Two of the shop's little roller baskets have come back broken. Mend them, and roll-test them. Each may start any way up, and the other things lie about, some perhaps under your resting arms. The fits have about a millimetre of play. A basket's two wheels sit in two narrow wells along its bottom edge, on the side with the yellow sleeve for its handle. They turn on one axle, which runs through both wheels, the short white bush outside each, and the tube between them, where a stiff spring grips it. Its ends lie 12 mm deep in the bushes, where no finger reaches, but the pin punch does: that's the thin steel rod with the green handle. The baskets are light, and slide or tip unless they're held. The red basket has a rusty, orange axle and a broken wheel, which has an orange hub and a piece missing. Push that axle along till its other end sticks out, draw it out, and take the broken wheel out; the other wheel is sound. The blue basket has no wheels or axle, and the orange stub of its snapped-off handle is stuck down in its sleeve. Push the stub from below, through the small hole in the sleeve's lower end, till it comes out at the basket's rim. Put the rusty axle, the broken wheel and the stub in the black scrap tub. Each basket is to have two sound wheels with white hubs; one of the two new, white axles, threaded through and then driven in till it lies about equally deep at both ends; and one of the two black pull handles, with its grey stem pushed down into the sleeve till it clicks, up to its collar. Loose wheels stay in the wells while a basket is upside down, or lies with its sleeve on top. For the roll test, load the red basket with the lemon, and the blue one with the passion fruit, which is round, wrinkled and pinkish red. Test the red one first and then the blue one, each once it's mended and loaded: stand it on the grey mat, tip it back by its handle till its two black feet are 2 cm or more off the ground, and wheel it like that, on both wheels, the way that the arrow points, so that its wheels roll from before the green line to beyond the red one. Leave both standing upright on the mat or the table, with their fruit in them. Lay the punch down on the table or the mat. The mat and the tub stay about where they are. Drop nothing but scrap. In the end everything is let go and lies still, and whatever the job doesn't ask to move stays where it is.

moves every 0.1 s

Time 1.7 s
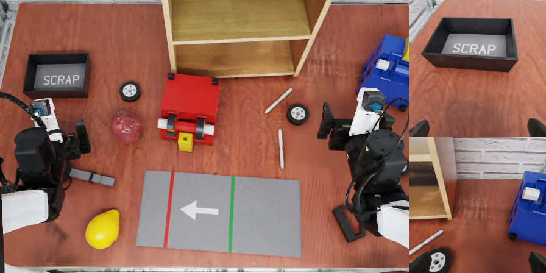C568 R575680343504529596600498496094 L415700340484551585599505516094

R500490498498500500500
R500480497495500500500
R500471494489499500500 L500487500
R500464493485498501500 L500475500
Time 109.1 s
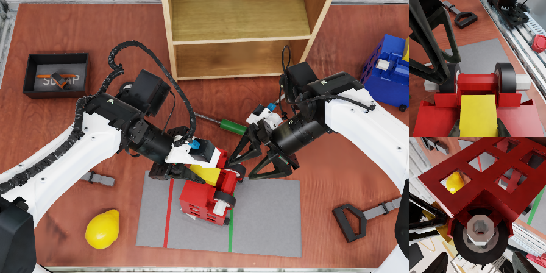C568 R517678307426557464567570475063 L500678304575561474467500406030

R537466501504500497500 L498503500
R533468498509501492500 L498502500
R526474495514501487500 L498503500
R519484495518501484471 L498502500
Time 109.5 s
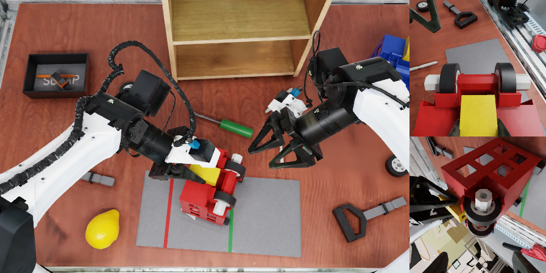C568 R525669309428563472569570479056 L500678304575561474467500406030

R517492499519503482471 L498503500
R516501503519504480485 L498502500
R516508506520506480500 L498503500
R517515507520507479500 L498503500
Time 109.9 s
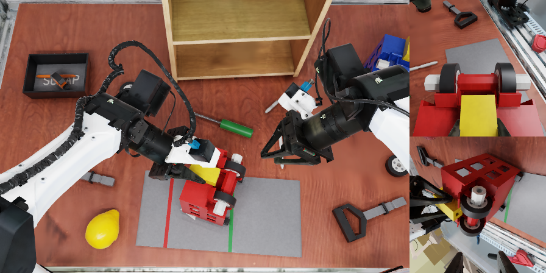C568 R529666308438577486578562491034 L500678304575561474467500406030

R517517509521508480500 L498503500
R517518512522508480500 L498503500
R517519515523509481500 L498503500
R517521517524509481500 L498503500
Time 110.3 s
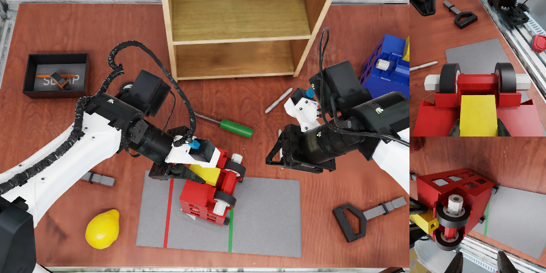C568 R532671308452588502588548498034 L500678304575561474467500406030

R517521518525509482500 L498502500
R517523520526510482500 L498503500
R517523522527510483500 L498503500
R516524523527510483500 L498502500
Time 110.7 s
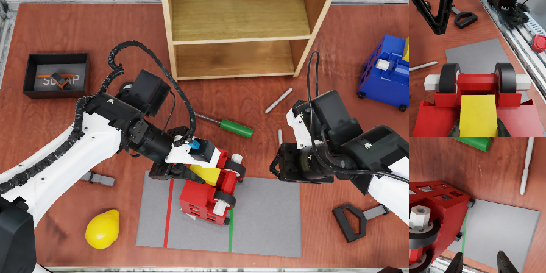C568 R536680308467592520594533504034 L500678304575561474467500406030

R516524525528510484500 L498502500
R516526526529511484500 L498503500
R516526526530511485500 L498503500
R514523526529511487500 L498502500
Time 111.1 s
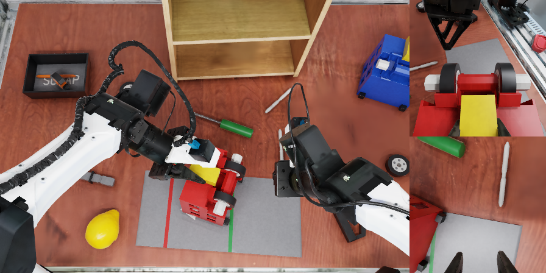C568 R540693308484592536599515506034 L500678304575561474467500406030

R511517527527510491500 L498503500
R509510528525510494500 L498503500
R507507525522509495500 L498502500
R505504521518509496500 L498503500
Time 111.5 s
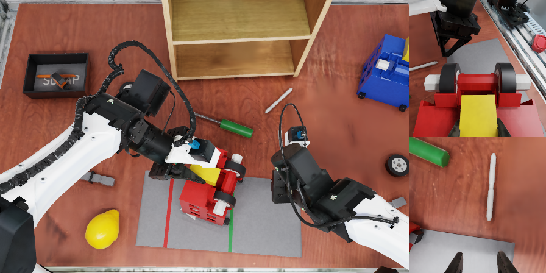C568 R542700311492586550600506506034 L500678304575561474467500406030

R505503518515508497500 L498503500
R506502516514508498500 L498503500
R507504513513507498500 L498503500
R507505511512507497500 L498503500
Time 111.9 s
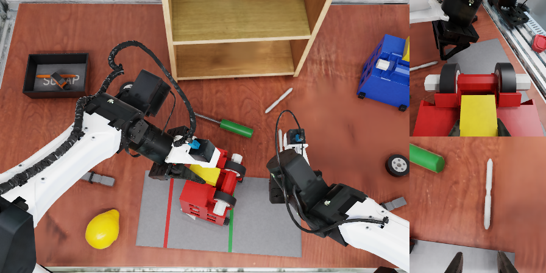C568 R543703312495583556600503504034 L500678304575561474467500406030

R506504511511506497500 L498503500
R506503511511507497500 L498502500
R506501511511506498500 L498502500
R506499509510506499500 L498503500
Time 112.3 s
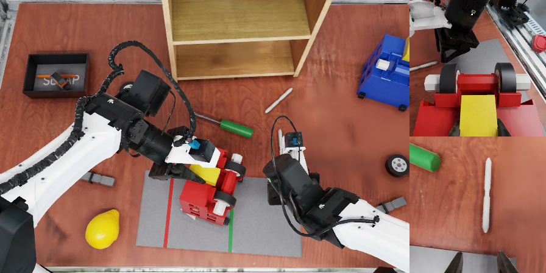C568 R543705313497581558600500504034 L500678304575561474467500406030

R506497509509506500500 L498502500
R505496509508506500500 L498503500
R505496508507506499500 L498503500
R506497507507506499500 L498502500
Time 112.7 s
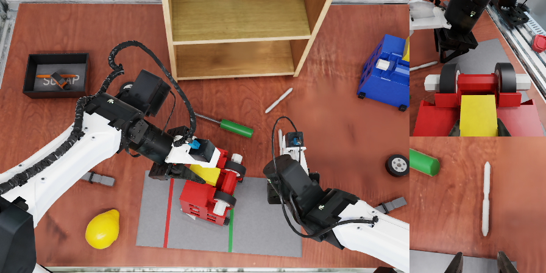C568 R543705314498579561600501502034 L500678304575561474467500406030

R506497506506505499500 L498502500
R505497504504504499500 L498503500
R503497503503502500500 L498503500
R501498502 L498503500
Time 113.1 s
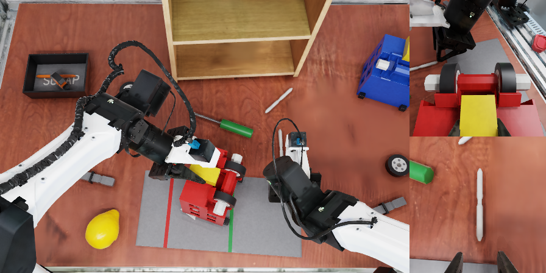C568 R544704315501577564600500499034 L500678304575561474467500406030

L498502500
L498503500
L498503500
L498502500
R500503502 L498502500
R500507506 L498503500
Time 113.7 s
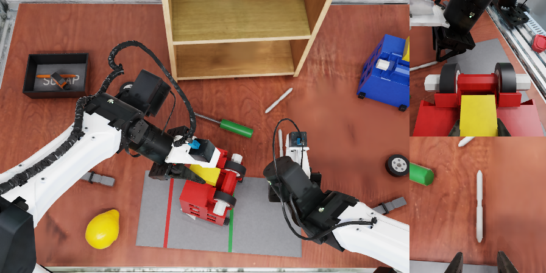C568 R544704316501576565600500499034 L500678304575561474467500406030

R500510509 L498502500
R500513510499500499500 L498503500
R500512510 L498503500
R499510510 L498503500
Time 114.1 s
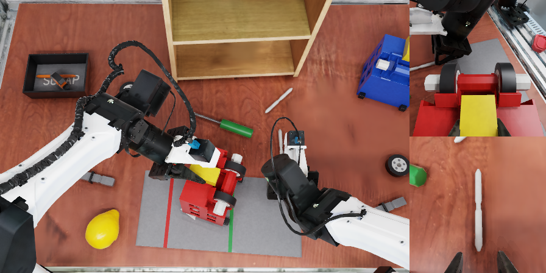C568 R544708318503577564600499497034 L500678304575561474467500406030

R498507510 L498503500
R497506510 L498502500
R497506509 L498502500
R497507509 L498503500
